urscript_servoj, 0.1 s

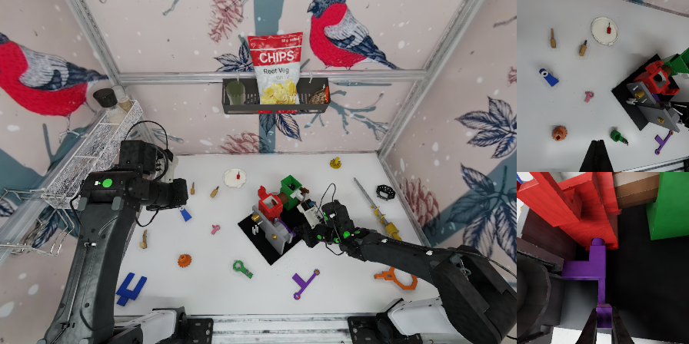R joints 28 84 35 4 -19 6, 295 -81 64, 42 62 -66, 59 -74 -33, 14. L joints 0 75 94 -78 13 -8, 288 271 300, 49 -22 -84, 0 -97 25, 0. Camera -51 62 798, 65 0 -76, -1 -100 -1
servoj([0.4964, 1.4739, 0.6184, 0.0739, -0.3376, 0.1006]) # right
rq_move(216) # right
servoj([-0.0013, 1.3035, 1.6324, -1.3573, 0.2218, -0.1330]) # left
rq_move(255) # left

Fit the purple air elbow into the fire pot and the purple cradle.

servoj([0.5039, 1.4877, 0.6214, 0.0940, -0.3229, 0.1108]) # right
rq_move(255) # right
